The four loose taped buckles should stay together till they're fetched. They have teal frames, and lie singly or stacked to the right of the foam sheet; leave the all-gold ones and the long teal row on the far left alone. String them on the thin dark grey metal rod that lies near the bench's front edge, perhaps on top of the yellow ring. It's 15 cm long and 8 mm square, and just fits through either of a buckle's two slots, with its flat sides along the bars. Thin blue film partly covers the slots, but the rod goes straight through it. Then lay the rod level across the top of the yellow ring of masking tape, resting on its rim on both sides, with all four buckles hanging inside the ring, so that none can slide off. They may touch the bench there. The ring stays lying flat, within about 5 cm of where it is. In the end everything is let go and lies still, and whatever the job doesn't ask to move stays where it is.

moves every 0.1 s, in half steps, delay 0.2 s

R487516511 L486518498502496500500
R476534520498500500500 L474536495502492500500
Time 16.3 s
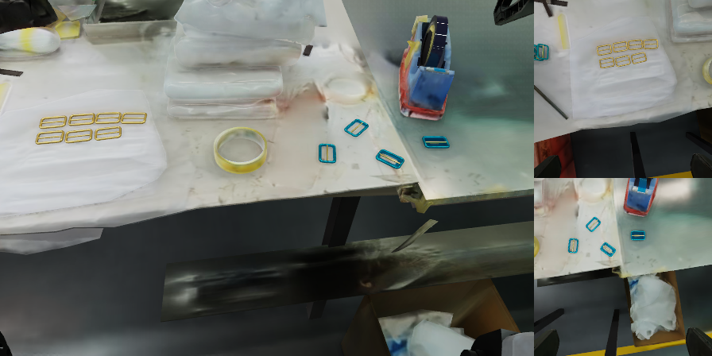C549 R567543339500588547600500501092 L429545340499589546600501499092

R456562535494502501500 L453564489506484503500
R445578544492506499500 L439576485510482503500
R436596551490510499500 L430594478510476503495
R436610555486512498500 L426604478510474503495
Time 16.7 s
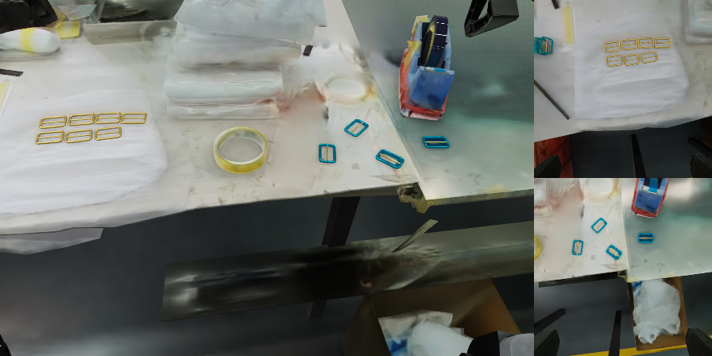C549 R560551344498589546600500504092 L421555340494588548600502508092

R436618555484514500490 L428612478510472503485
R435618557484514498490 L428612478512470503488
R436618555484514498486 L430612478514466503480
R436618553484514498491 L430614478514462503485
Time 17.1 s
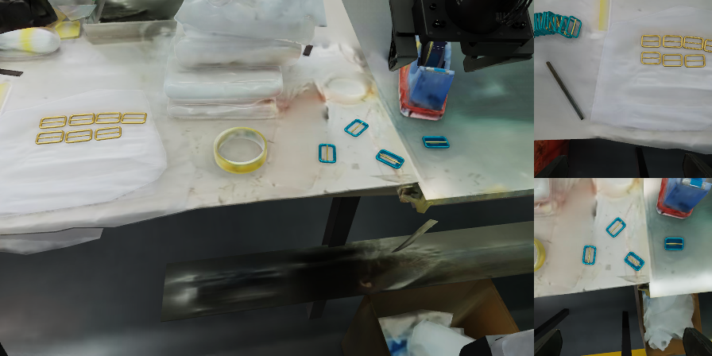C549 R549568354498592540600501503086 L409573338484585551597504524079

R438622550482514498484 L434616477516452502473
R440624548482514498487 L434620477516442502480
R449614541482514498482 L448606476514440500478
R458600536482512498488 L463594474510440497487
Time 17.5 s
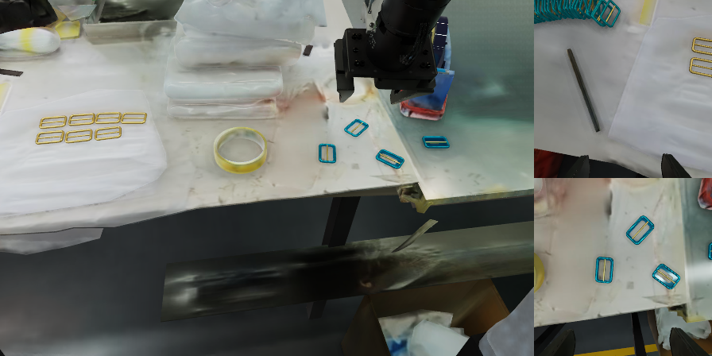C549 R536591364499596529600501499063 L396595337467576556589505546043

R472566531488512499492 L474558479508450499494
R478540532496510500500 L486536484508460499500
R485512525502506500500 L491516489506474499500
R488498521506504501500 L493506493504482500500
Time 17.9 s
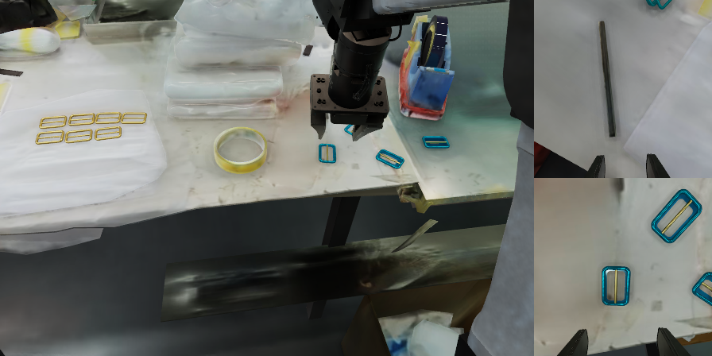C549 R531608366502599516600499494050 L391607334454573550574502567030

R490490519506502501500 L496502498502490500500
R490490519506500501500
R490490519506500501500
R490494515
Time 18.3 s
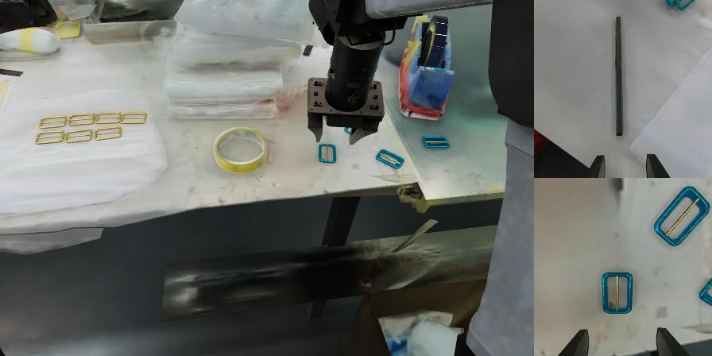C549 R531608367502599516600499493050 L391608333450573548570501572030

R493496511
R497498508
R499498506
hold
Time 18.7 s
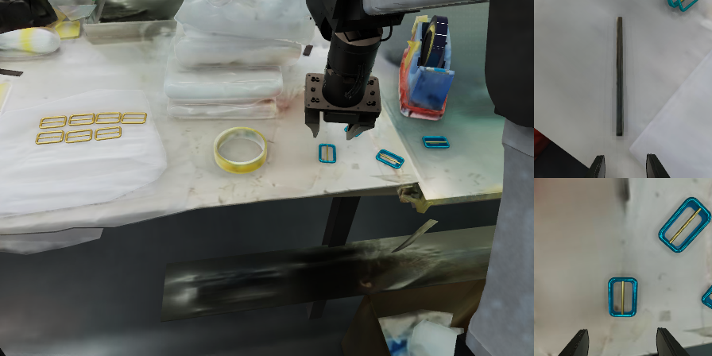C549 R530608368502598517600499493050 L391608333450572547569501572030

hold
hold
hold
hold
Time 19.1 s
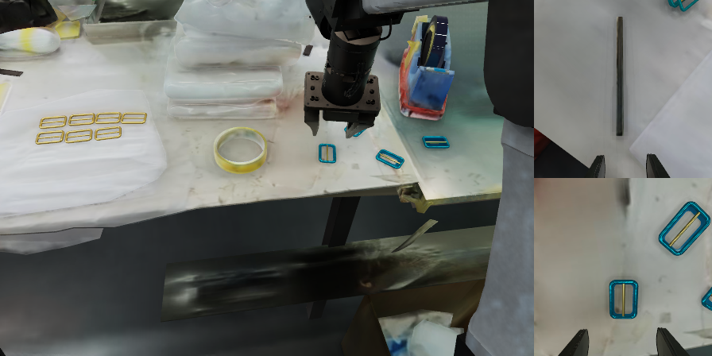C549 R530607369502598518600499493050 L391608333450572547569501572030

R500514504 L489508507
R501528508 L478518514
R502542504 L472528515
R505546494 L472526515
R507544487494502497500 L474518515
R510538479492502497500 L480506514
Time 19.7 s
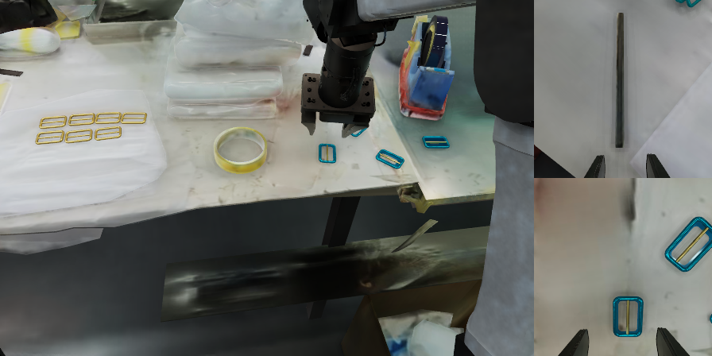C549 R529611373501598522600501493050 L388613335449573546568501573030

R510536479492502497500 L485502512
R508534479492502499500 L485500512
R509536477492500499500 L487504511
R509536477492500499500 L489508507
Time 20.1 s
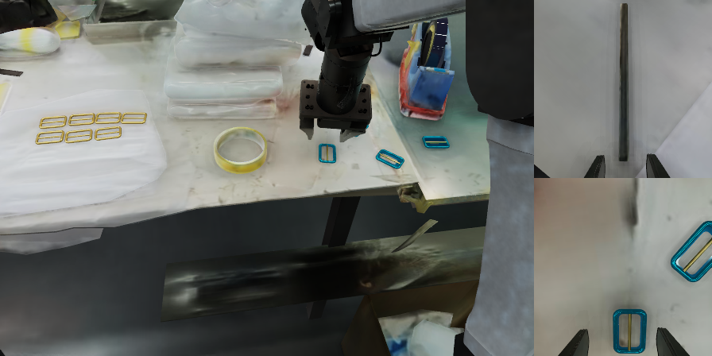C549 R529614373501598522600500492050 L386616336449573546568501573030

R509536477490500497500 L491510505
R509536477490500497500 L494514503
R509532477492500499500 L496512502
R509524477492500499500 L498508498
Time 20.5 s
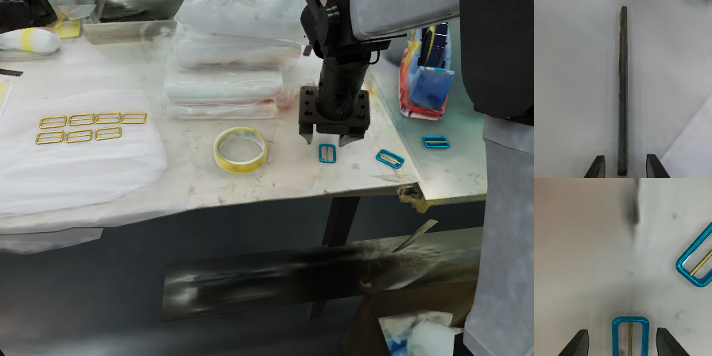C549 R529617373502598522600500492050 L385618337449572547568501573030

R509520477492500499500 L498504498
R508518479492500499500 L498502498
R508518479492500499500 L498502498
R508518479492500499500 L498502498
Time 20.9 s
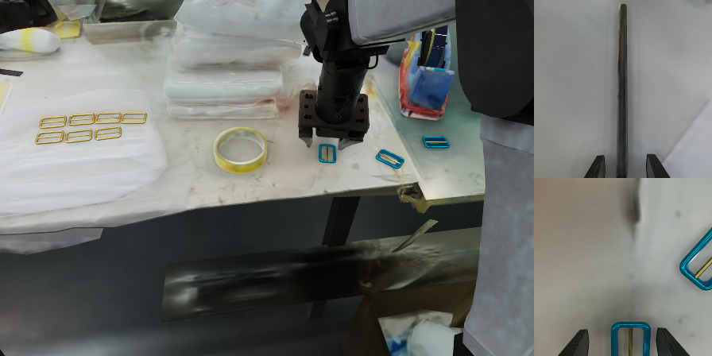C549 R529618373502598521600500492050 L385618337449572547568501573030

R506514481494500499500
R506512485
R506512485
R506512485
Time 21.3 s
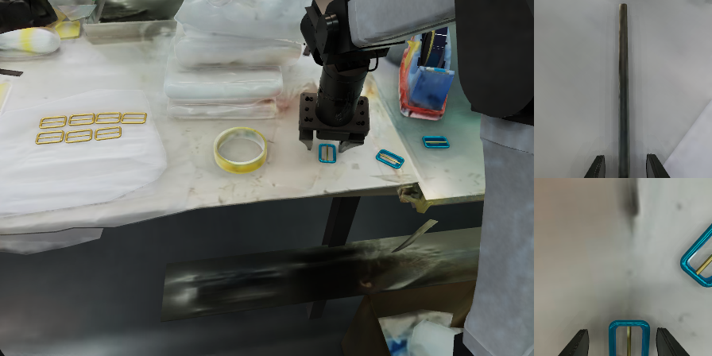C549 R529619372502598521600500492050 L385619337449572547569501573030

R506512485
R506510485
R506512485
R506512485
R506512485
R505512487494500499500
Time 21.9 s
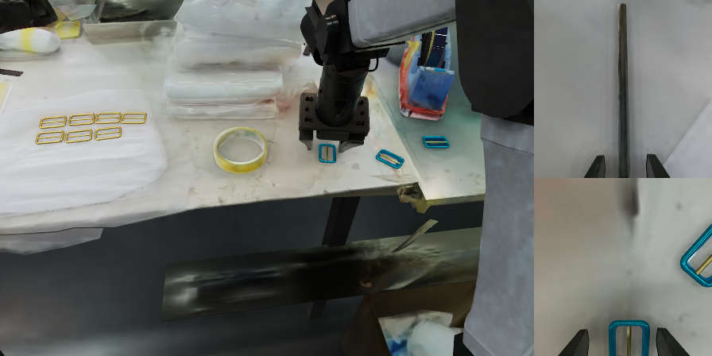C549 R529619372502598521600500492050 L385619337450572548569501572030

R505510487494500499500
R505508487
R505506487
R503506486494500499460 L500502500500498500469
R503506486494500499460 L500502500500498500469
R503504488496500500471 L500502500500498500491
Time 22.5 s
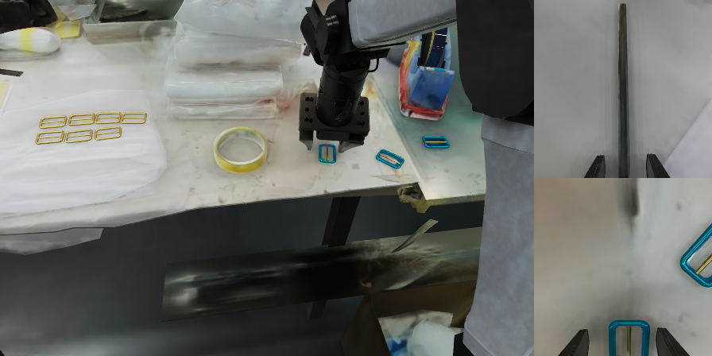C549 R529619372502598521600500492039 L385619337449572547569501572020

R501504490496500500473 L500502500500498500493
R503506488496500500473 L500502500500498500493
R503504490496500500473 L500502500500498500493
R503496490 L506488503
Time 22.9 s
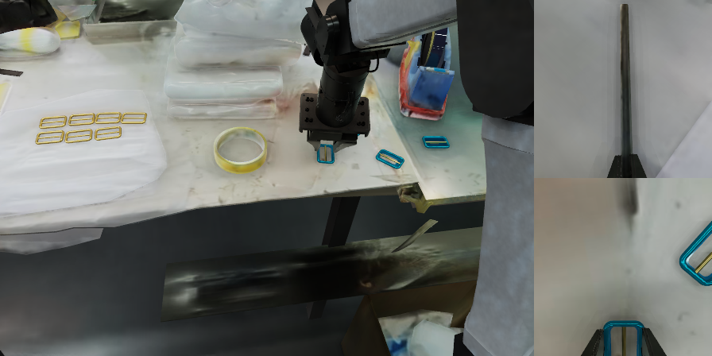C549 R529619372502598521600500492027 L385619337449572547569501573007

R501484492 L510474503
R499474494502496502490 L525458511502510500493
R496462502511490505490 L536446520504522500493
R493454507523482513490 L545444531510544501493
R491446513534474518490 L552440544514564503493
R488438521542468521490 L565440549516578504493
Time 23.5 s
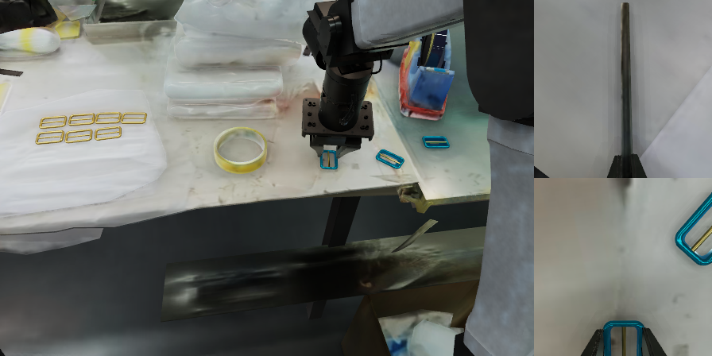C549 R530619368502598518600499494028 L389617335454576546572501570007

R488432521544466521490 L573444548516584504493
R485430523546466521490 L581444551518586504493
R484430520546464521490 L585440555520588504493
R482430518546464521490 L588434560524588505493
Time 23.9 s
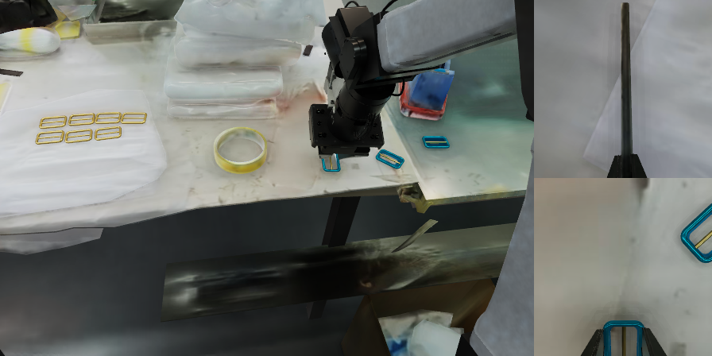C549 R530616367489593535599508509028 L402614339480577561593495537007

R480432516546462521490 L589426566528588505493
R478432514546462521490 L599430567528590505493
R477432512546462521490 L606436564528590503493
R475430509548462521490 L608444560526590503493
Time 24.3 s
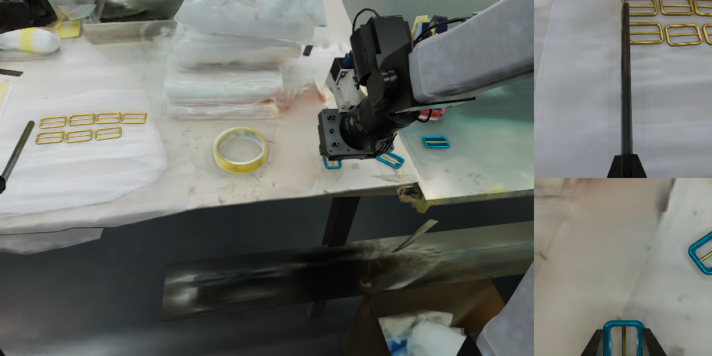C549 R530613366474584548595515526028 L415610344509575566600491497007

R473430507548462521490 L606446558526588501493
R471430505548462521490 L606446558528588501493
R472430503548460521490 L605448556528586499493
R470430501548460521490 L603450553528586497493
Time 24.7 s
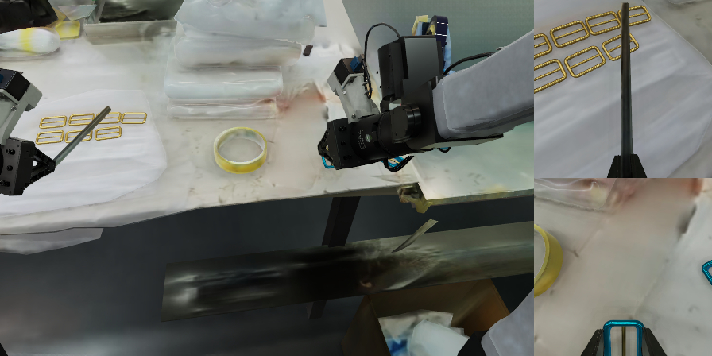C549 R528610364458570557588517544028 L431608351539572557589487455007

R468430499548460521490 L601452551531586495493
R466430496548460521490 L597452551533584495493
R466436494548460521490 L595454549533584494493
R467446492546462521490 L589456548533584492493
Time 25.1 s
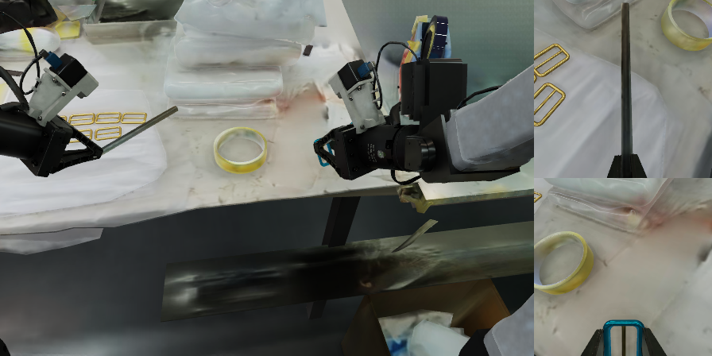C549 R525607363444555561579516559028 L445607355560570539566485426007

R465460488540462518490 L585458547535584490493
R465466486538462518490 L577460547538584488493
R465464490538462518490 L572464544540584488493
R465470492532464518490 L558468540540576486493
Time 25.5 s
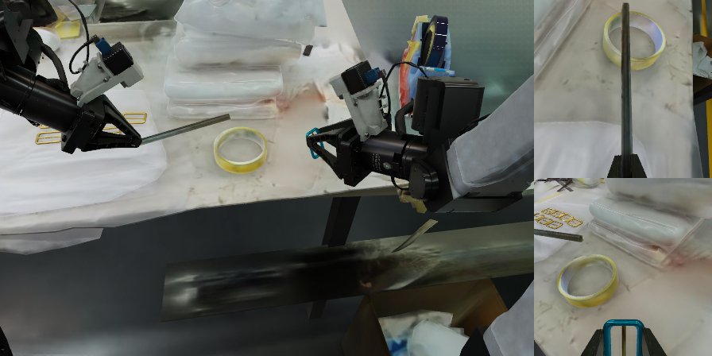C549 R520601361427532561566507575028 L460605360575566506524482405007

R465474492529468515490 L546472535540568486493
R466478496519478510490 L541476535536548488493
R466480502511486507490 L539482532533530490493
R475476507510492505490 L530482523523516492493
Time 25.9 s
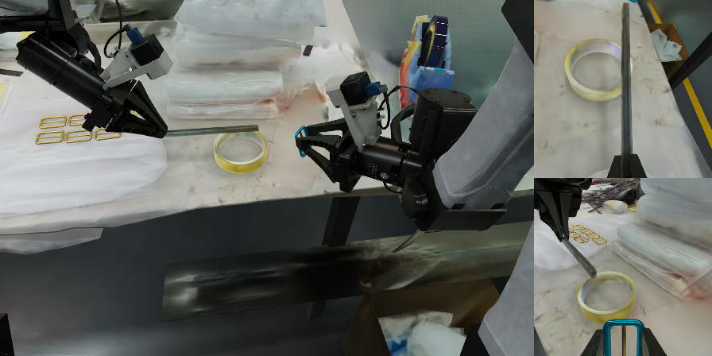C549 R517600359418519554555500583028 L467604363577562485492486401007

R481474510510494503490 L518480516517508494493
R489474513510496503490 L512480517513504493493
R491472513510496503490 L510480517511504493493
R491472513510496503490 L510480517511502493493
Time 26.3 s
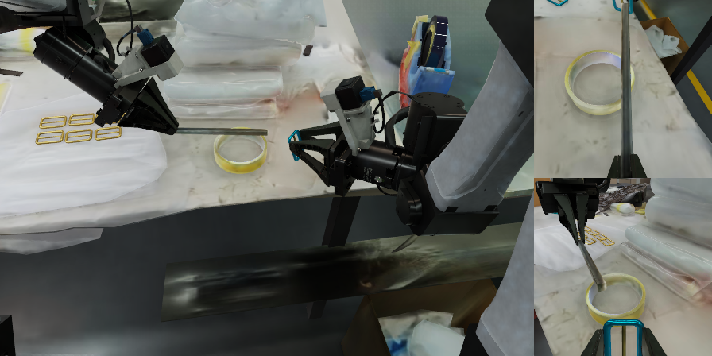C549 R515601358416518552553501585028 L470604365576562483483493402007

R491472513512496503490 L511480513511502493493
R491474513512496501490 L509482511509502493493
R493480513508498501490 L509482509507502495493
R495486508 L505486507504500496493
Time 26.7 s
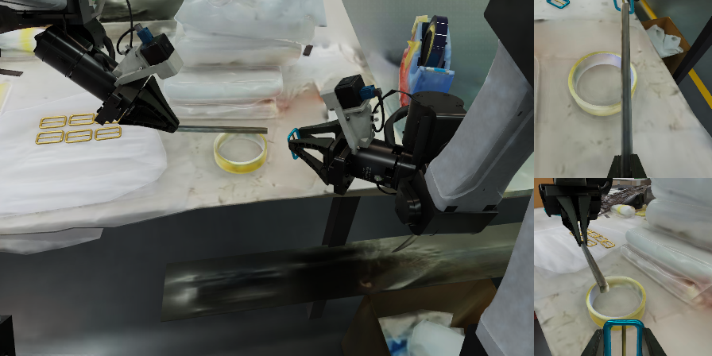C549 R514599359416516552552499585028 L470603366577562483482496402007

R500490504 L504492500
R500492504 L502496498
R500494504
R500494502
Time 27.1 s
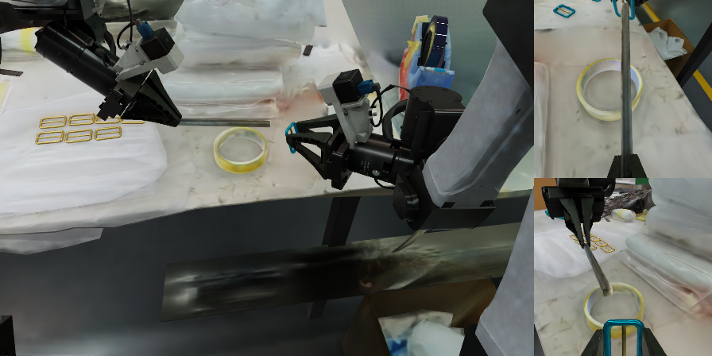C549 R513598360416515551552498586028 L471602367578561485481499402007

hold
hold
hold
hold
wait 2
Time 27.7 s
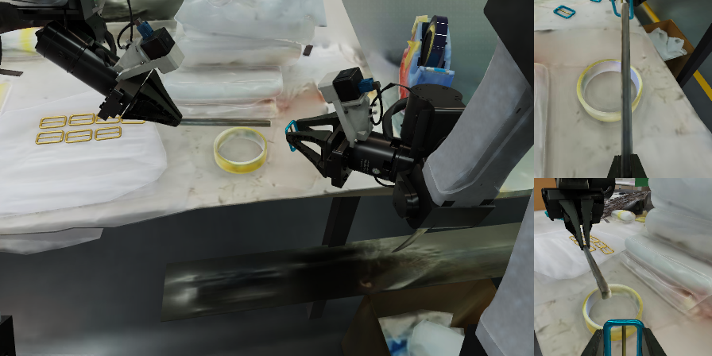C549 R513598360416515551552498586028 L471602367578561485481499402007

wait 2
R496496500502500498490
R492492501504498498490
R488488503506498497490
R487488505506500497490
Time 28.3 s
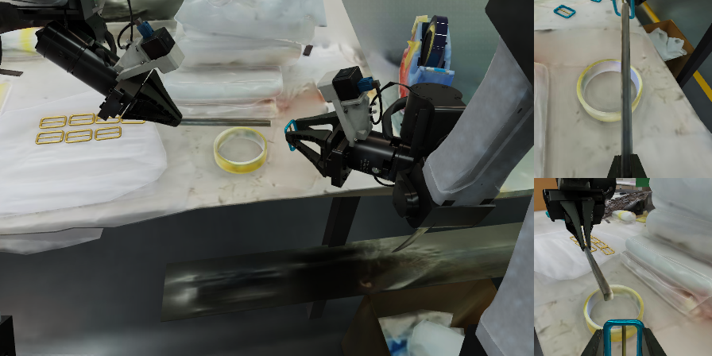C549 R512597360415515551551498586028 L471602367578561485482499402007

R487486507509500495490
R489488509511500495490
R491488511511502495490
R491488509511502495490
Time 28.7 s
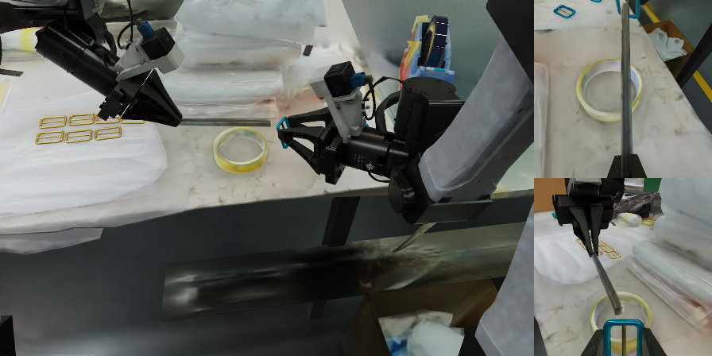C549 R510595359414515549549496587028 L471602367578561484482499402007

R489486509511502493490
R489486511511502493490
R489490513511504495490
R486496515506504497490
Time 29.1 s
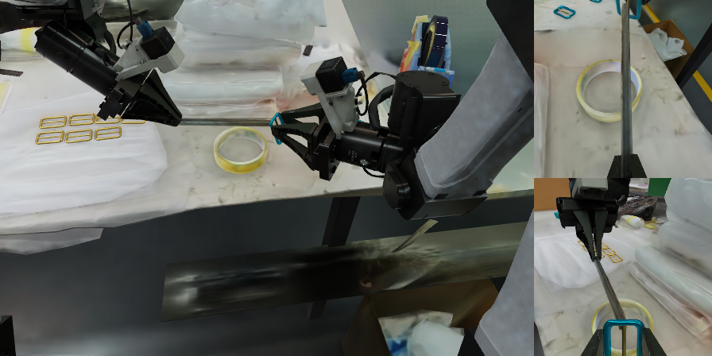C549 R507593359413515548547493588028 L471602367578561485482499402007

R490502517504504496490
R494504519504506498490
R496506522502506498490
R496512520
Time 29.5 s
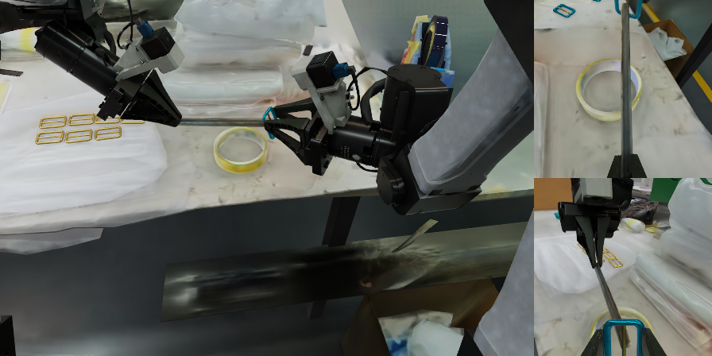C549 R505592361413514548547490588028 L471602367578561484482498402007

R496516518496496498490
R495520513492488499490
R495522510488476499490
R497520506488468501490 L504496500
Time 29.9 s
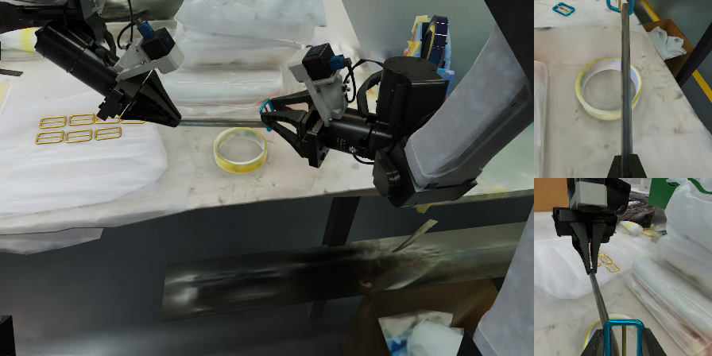C549 R503591362413514546545490589028 L470602367577562485482498402007

R496516502490464501490 L506496499
R492516499492462501490 L506496501
R492514499496468502490
R492514497500474504490 L496500502
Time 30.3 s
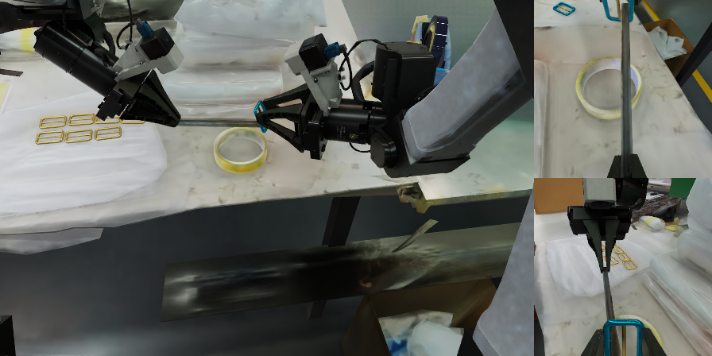C549 R501592363407517531531499595028 L471602367578561484482498402007

R490518499502482504490 L494502501
R488522499500490502490 L494502501
R494524501 L494502501
R498520502 L494502501
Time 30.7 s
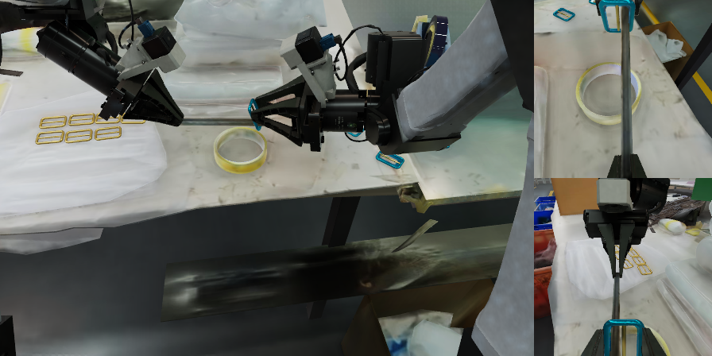C549 R499591363403516519520501598028 L472602367578560484481499402007

R498520502 L494502501
R500520502 L496502502
R500520502 L496502502
R500520502
R500516502
R500508502
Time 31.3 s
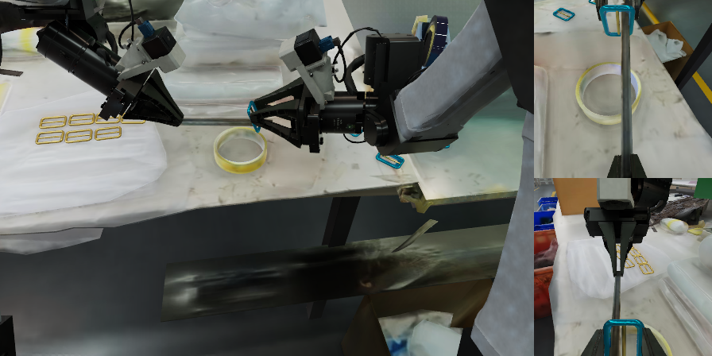C549 R499593363403516518519502598028 L472602367578560484481498402007

hold
hold
hold
hold
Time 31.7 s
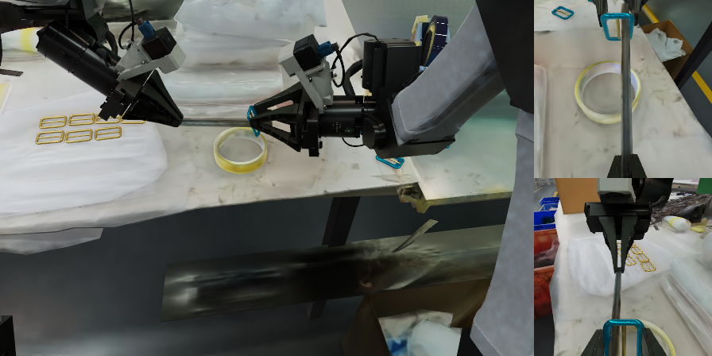C549 R499594363403516518518501598028 L472602366578561484481498402007

R494502503
R485504506
R471510507
R465514508
R461518510492504499490
